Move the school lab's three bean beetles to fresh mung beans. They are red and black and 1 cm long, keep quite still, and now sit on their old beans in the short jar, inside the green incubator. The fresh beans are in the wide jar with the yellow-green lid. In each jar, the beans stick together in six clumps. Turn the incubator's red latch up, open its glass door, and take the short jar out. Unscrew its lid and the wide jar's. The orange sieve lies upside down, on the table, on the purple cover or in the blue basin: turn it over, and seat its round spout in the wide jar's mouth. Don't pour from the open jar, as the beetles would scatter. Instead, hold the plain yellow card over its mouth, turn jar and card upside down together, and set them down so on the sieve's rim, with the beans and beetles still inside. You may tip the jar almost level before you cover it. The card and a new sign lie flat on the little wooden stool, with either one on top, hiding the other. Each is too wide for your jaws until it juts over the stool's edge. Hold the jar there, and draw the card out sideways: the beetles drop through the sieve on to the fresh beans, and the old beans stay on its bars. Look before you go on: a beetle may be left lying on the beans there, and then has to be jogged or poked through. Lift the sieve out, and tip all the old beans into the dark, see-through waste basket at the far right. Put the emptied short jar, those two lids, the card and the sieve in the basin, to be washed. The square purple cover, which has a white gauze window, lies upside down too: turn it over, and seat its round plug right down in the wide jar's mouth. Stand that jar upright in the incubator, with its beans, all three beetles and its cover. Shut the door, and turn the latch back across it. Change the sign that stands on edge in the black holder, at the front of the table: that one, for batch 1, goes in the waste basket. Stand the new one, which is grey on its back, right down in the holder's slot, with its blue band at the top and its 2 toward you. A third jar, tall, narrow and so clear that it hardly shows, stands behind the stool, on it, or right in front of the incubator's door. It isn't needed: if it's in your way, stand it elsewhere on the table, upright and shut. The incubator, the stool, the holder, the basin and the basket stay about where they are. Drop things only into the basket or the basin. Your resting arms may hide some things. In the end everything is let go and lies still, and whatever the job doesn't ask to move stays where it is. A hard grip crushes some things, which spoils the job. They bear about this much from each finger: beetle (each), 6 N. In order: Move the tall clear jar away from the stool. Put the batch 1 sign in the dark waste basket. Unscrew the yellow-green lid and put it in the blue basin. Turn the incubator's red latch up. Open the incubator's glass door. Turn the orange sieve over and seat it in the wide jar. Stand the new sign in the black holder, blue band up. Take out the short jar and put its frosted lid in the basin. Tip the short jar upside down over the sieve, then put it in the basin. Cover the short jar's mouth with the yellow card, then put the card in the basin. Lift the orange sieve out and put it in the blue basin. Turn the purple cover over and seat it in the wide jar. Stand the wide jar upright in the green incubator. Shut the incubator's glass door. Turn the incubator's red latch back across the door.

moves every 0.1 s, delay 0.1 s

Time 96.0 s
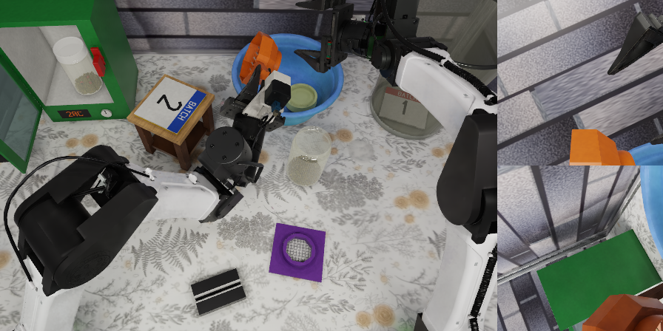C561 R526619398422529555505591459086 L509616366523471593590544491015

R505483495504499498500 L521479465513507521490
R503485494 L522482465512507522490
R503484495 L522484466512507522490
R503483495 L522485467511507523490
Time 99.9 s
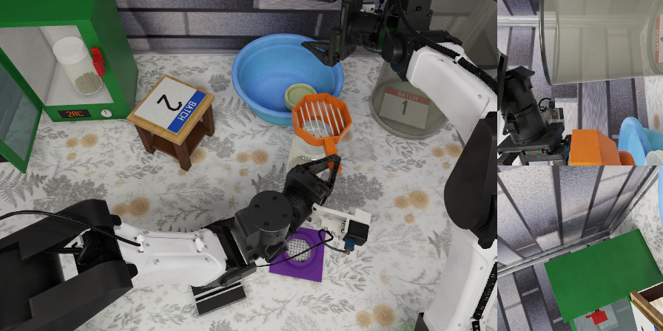C561 R528614397421527555507593464086 L539628326568499573501600501015

L499510500
L499513500
L499511500
L499504500
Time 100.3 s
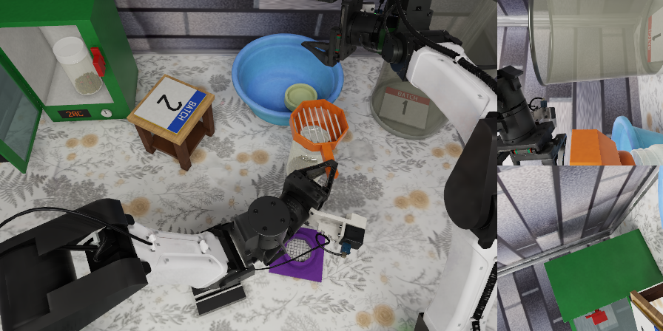C561 R528614397421527555507593464086 L538633326568499573500600501015

L500503500
L500506500
L500508500
L500511499
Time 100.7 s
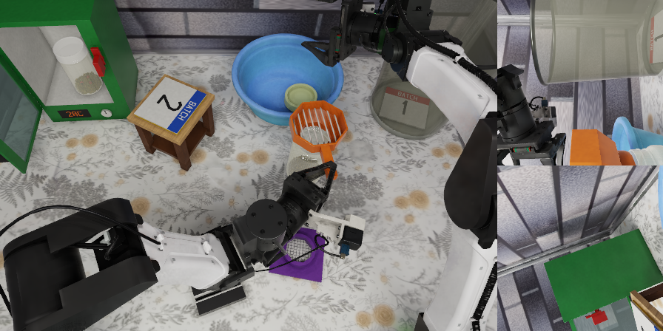C561 R528614397421527555507593464086 L538634326568497573503600502015

L501513500499500503490
L501513500499500504490
L500512500498500504490
L500512500498500504490
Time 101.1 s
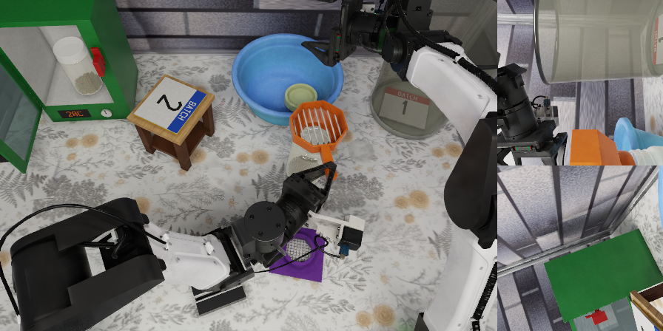C561 R528614397421527555507593464086 L538634326568495573504600503015

L500512500498500504490
L500512500498500504490
L500512500498500504490
L500512500498500504490
L500511500498500504490
L500511500498500504490
L500511500498500504490
L500511500498500504490
L500511501498500504490
L500510500498500504490
L500510500498500503490
L501510500498500503490
L500509500498500503490
L500509500498500503490
L500508500
L500503500
L499498499
L499494499
L499490499
L498486499
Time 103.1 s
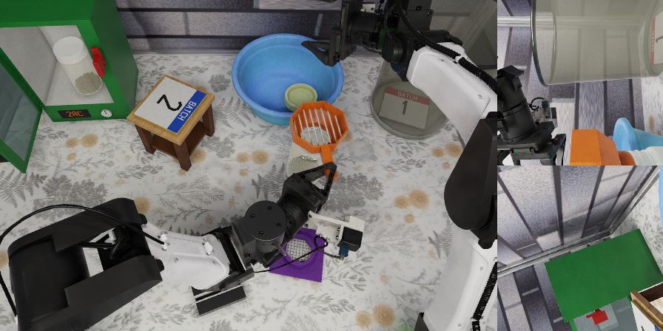C561 R528613397421527555507593464086 L538634326569497573502600502015

L498482499499499499490
L499475499502499496490
L499480500502499495490
L499482500502499495490
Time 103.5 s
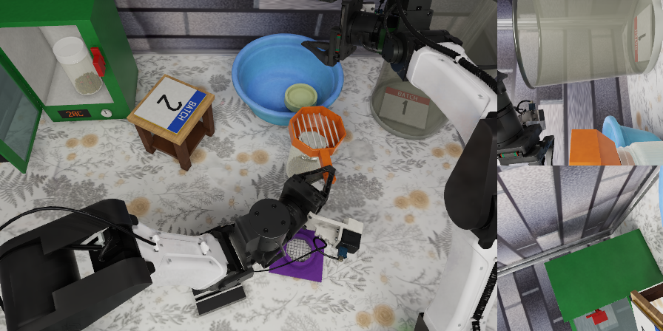C561 R528613397421527555507593464086 L538636326569503572496600499015

L499482500502499495490
L499482500502499495490
L499482500502499495490
L499482500502499495490
L499482500502499495490
L499482500502499495490
L499483500502499495490
L499483500502499496490
L500484501502500496490
L500484501503500496490
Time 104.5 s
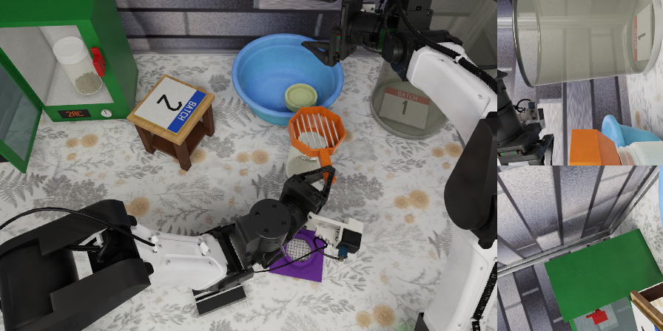C561 R528613397421527555507593464086 L538636326568504573497600498015

L500485501503500496490
L500485501503500496490
L500486501503500496490
L500486501503500496490
L501486500503500496490
L501486500503501496490
L501487500503501496490
L501487500503501496490
L502490499502501497490
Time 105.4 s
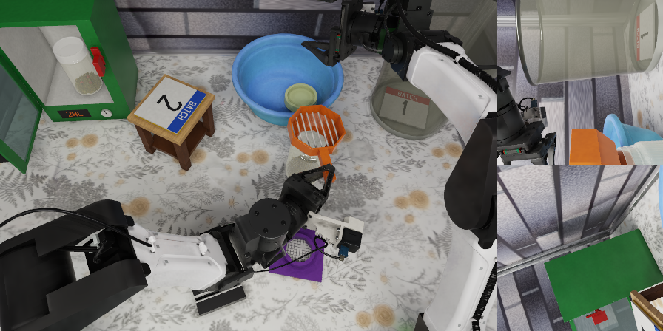C561 R528613397421527555507593464086 L538635326568502573498600499015

L502494499
L502497499
hold
hold
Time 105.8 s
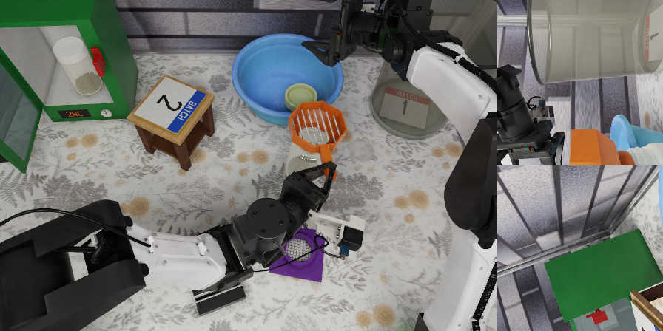C561 R528613397421527555507593464086 L538633326568500573500600500015

hold
hold
hold
hold
hold
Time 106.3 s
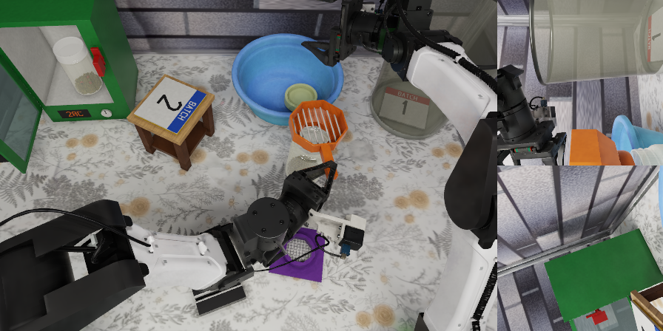C561 R528613397421527555507593464086 L538632326568499573500600501015

hold
L500507500
L500512501
L500517501
L500522500499500502490
L500525500498500503490
L500531500498500505490
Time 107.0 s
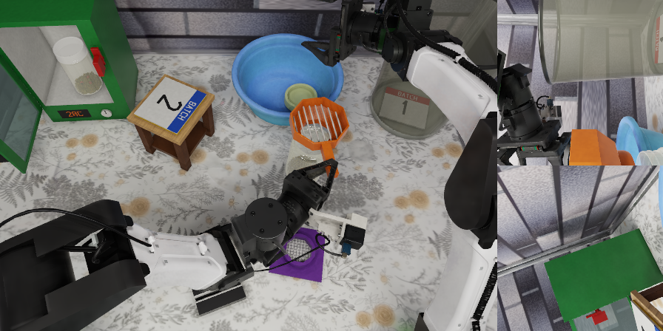C561 R528613397421527555507593464086 L538631326568496573503600502015

L499533500497500505490
L499532500497500505490
L499525500498500504490
L500518499498500503490
